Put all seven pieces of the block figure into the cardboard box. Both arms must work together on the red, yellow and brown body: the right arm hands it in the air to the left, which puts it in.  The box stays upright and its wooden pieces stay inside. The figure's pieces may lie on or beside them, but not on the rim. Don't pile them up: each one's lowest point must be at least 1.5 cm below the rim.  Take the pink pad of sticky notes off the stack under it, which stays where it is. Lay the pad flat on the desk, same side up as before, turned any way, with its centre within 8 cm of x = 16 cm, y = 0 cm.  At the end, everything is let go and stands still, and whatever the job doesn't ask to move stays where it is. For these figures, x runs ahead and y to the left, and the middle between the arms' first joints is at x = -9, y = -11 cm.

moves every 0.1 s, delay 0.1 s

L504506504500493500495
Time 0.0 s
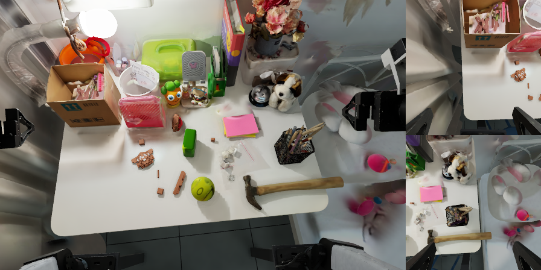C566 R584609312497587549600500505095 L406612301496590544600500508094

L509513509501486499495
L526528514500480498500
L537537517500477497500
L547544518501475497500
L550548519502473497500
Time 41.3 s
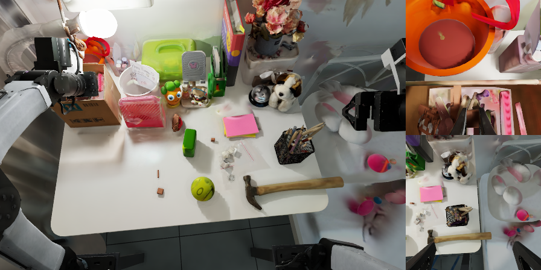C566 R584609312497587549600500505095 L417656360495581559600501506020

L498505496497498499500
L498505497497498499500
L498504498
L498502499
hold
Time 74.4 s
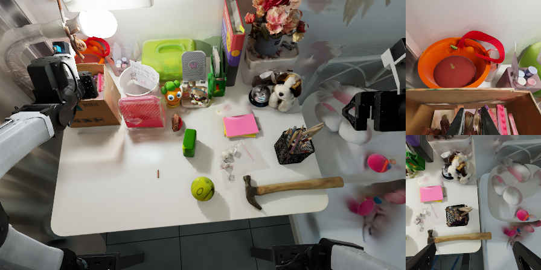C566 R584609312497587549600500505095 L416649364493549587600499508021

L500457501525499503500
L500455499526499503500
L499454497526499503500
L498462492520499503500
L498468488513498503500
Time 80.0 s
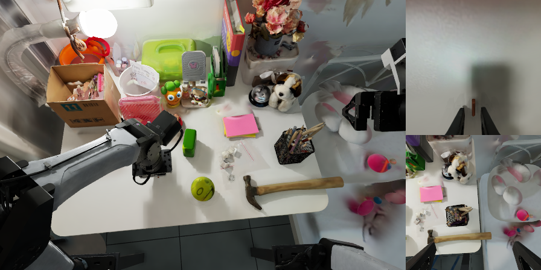C566 R584609312497587549600500505095 L469681299499600500599501512021

L501504500
L501502500
hold
hold
hold
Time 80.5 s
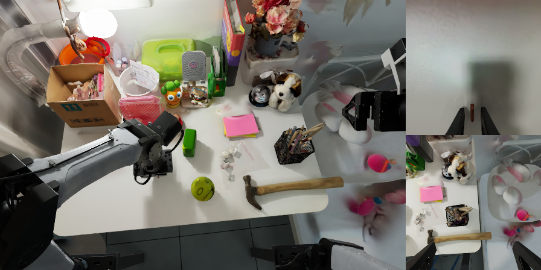C566 R584609312497587549600500505095 L469682299499600500599501512021

L500500499500500500479
L500500499500500500479
L500500499500500500494
hold
hold
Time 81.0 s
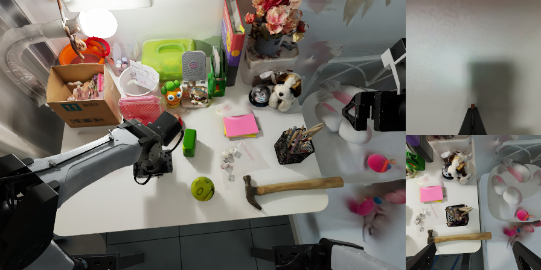C566 R584609312497587549600500505095 L469682299499600500599501511002

hold
R491504505500500501478 L497490496498500501498
R483507511500500502478 L494479493497500503498
R463517518499498503468 L492463499500501503498
R449526524498496504479 L494448508506502501498
R437534527496494505490 L487436530519503499498
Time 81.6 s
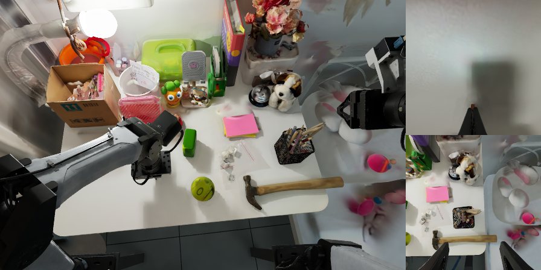C566 R575611314493588548600502510058 L468679297497600497599504511002

R433536530496494505500 L478431545530504498498
R431535529497495504500 L465430555537503499498
R429535528498495504500 L459430562541503499498
R429535526499495504500 L458430563543502500498
R429536526499495505500 L459430564544502500498
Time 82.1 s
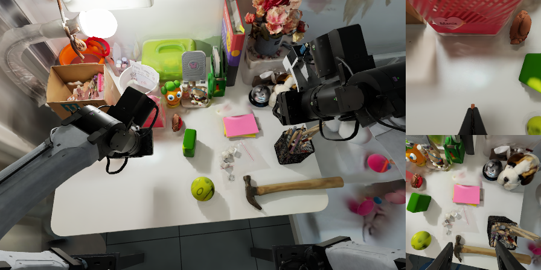C566 R545626322482591538596509526053 L459656312501595531600496508002

R429538525499495505500 L460428567547502500498
R427538525500495504500 L459426570550502501498
R426537524501494505500 L455427572553500502498
R424532525503494506500 L453427574555499504498
R423529526505495507500 L452433573554499505498
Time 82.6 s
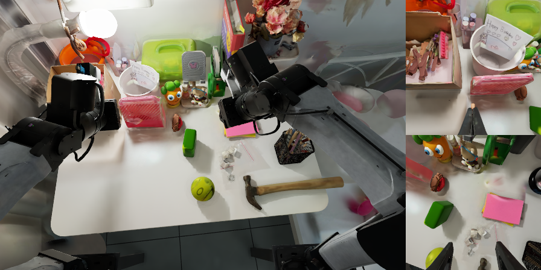C566 R514646328475592529592513538053 L438639335499566575600495506002

R422528526505495508500 L453434572554499506498
R429534524505495507500 L459446568550500506498
R436539523504496506500 L464458562545501506498
R456538518502498503500 L474478547532501505498
R470533514501499501500 L481492534523500503498
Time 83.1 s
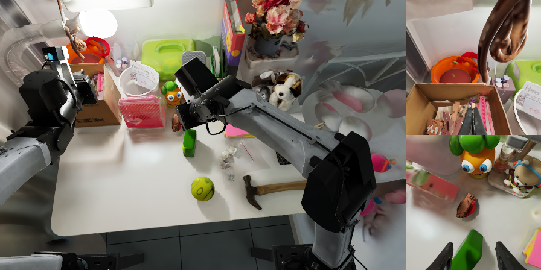C566 R490661334469590529588516545053 L420637356491533594600499510002

R483518510 L491485519518501502498
R490505508 L496477511515501501498
R492498506502501502500 L498469507513501501498
R493497505502501502500 L498469506512501501498
R494498504 L497473505510500500498
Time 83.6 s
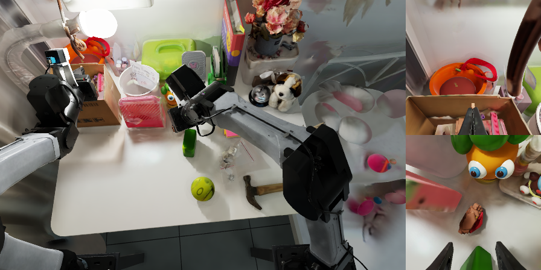C566 R485668336468591528588516546053 L417641362491525596600500509002

R494499503 L497474505510500500498
R495500502 L497477504509500500498
R496502501 L498480503507500500498
R499504500 L499486502505500500498
R500503500 L500490502
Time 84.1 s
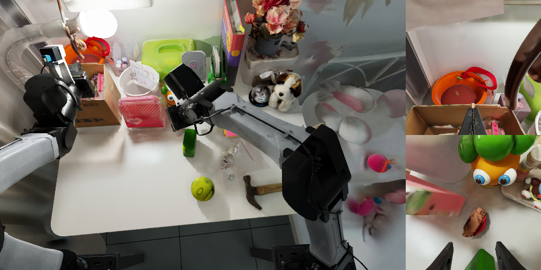C566 R484667337467590529587517545053 L416637363491518598600499509002

L500492501
L500495501
L500497500
hold
hold
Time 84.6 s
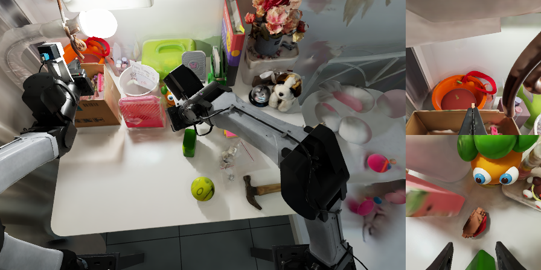C566 R484668337467590529588517545053 L416635363491516598600499509002

R498504503500499501500 L501515497490500500498
R495508505 L501532495480500500498
R494513506500499502500 L502541493472500499498
R495516505 L503547491468500499498
R496515504 L503548488466501498498
R497515504 L503548485465501498498
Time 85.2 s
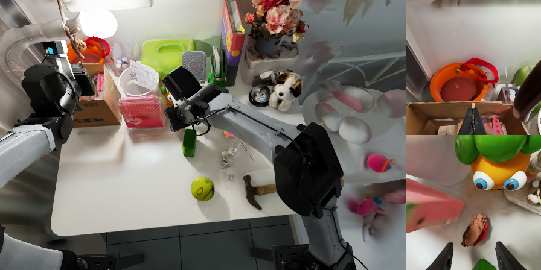C566 R482671338467589530587518545053 L416640364492534594600500509002

R498516503 L504549482465501497498
R498516502 L503553480464500497498
R499514502 L502557479463500497498
R499512501 L501559478462500497498
R499510501 L500553479465500498498
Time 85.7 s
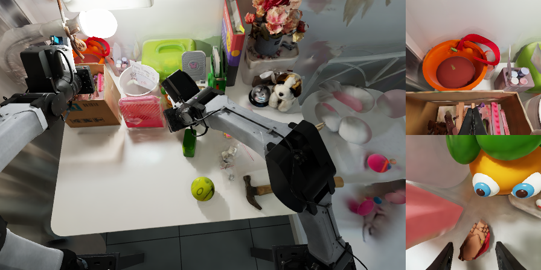C566 R481675340466589530587518545053 L417645362494560580600501507002

R499509501498499500500 L499547480468499498498
R499509501 L499538484475499498498
R499508500 L499532489481499498498
R501505499 L499529489486499499498
R501503499 L499526489489498499498
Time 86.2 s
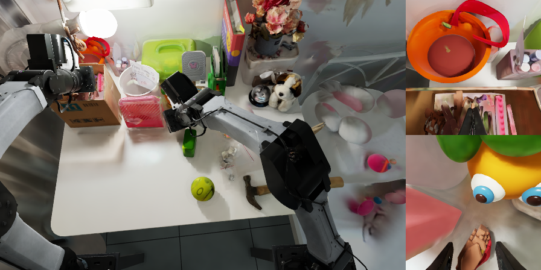C566 R480678341467590530587518545053 L417651362495577564600501506002

R501502499 L499525489490499499514
R501502499 L499524491491499499510
R501502499 L499523491491499499507
R501502499 L499522492492498499500
R501502498 L500520493493499499500
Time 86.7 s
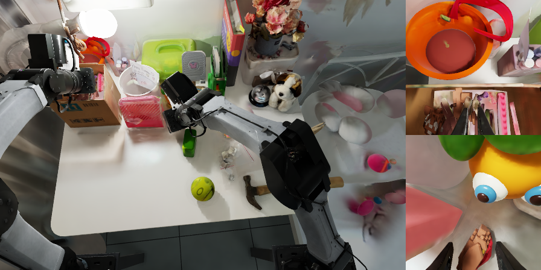C566 R480678340466590529587518546053 L417654360496580560600501506013

R501502498 L500513495495499500500
R501502499 L500506497
R501502499 L500502498
R501502499
R501501499
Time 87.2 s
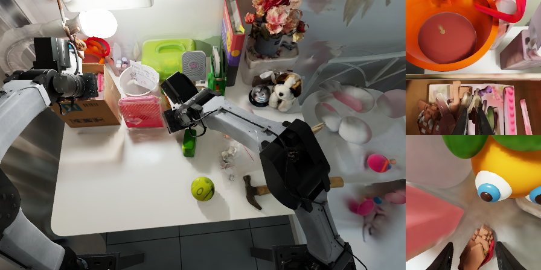C566 R479678340466590528587519546053 L417657359496582557600500507013

hold
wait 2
R501501500500500500468
R501501500500500500468
R501501500500500500482
R501501500500501500482
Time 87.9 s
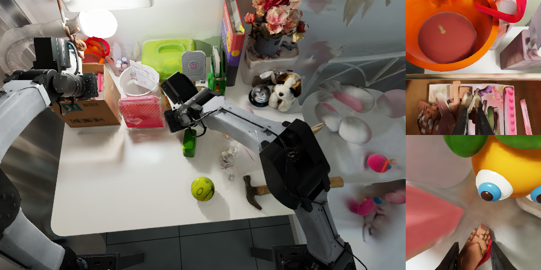C566 R479678340466590528587519546039 L417657359496582557600500507013

R501501500500501500482
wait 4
R506493496498500499490 L500492506507500500500
R511485491496499498490 L499485512514499501500
R512470486493496501490 L499481512517499501500
R513454481491494504490 L499475510519499501500
R504434477485488515490 L498466511521499501500
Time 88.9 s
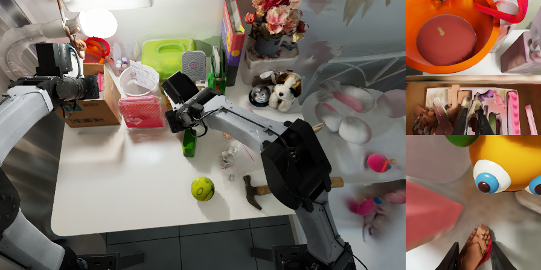C566 R482678337467592521586521546039 L417659360496578563600500507013

R491415477481484527490 L498463511522499501500
R483403482480483536490 L499464510522499502500
R483401481480482540490 L499467509521499502500
R487411480481483538490 L499468508521499502500
R489421481482484536490 L499467508521499502500
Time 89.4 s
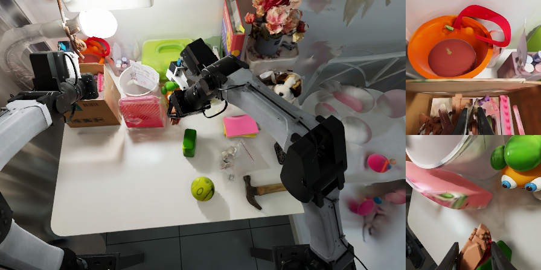C566 R480654335439579498569555548039 L417653362495565575600500508013

R491440487487487527490 L500465507521499502500
R493460493490490520490 L500464506521499502500
R495480493493493512490 L500463505521499502500
R498489492495495507490 L500463505521499502500
R499490493497496505490 L500461505522500502500
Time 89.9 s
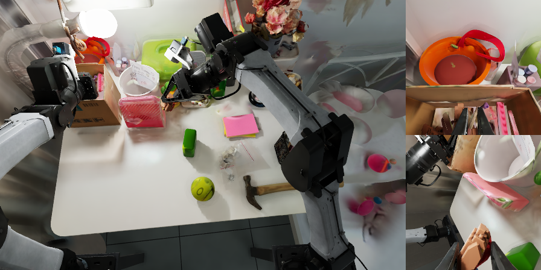C566 R478638334421559482547576545039 L416648363493550587600499508013

R499489495499497504490 L501458504523500502500
R499490496499497504490 L501456502525500502500
R499490497500498504490 L500453501527500502500
R499491499500498504490 L503453499526502502500
R500494500 L505453497525504502500
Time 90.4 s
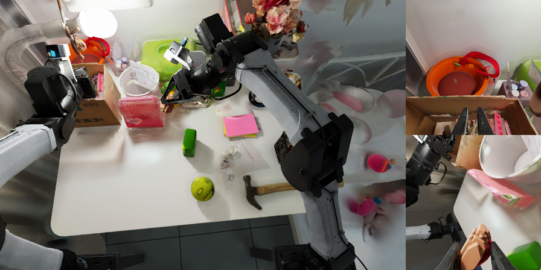C566 R478637333420557480544578544039 L416643364493532594600498508013

R500495500 L515458489519513500500
R500498500 L525465481513522499500
L538468471511532496521
L543471465511537494521
L548470459512541490534
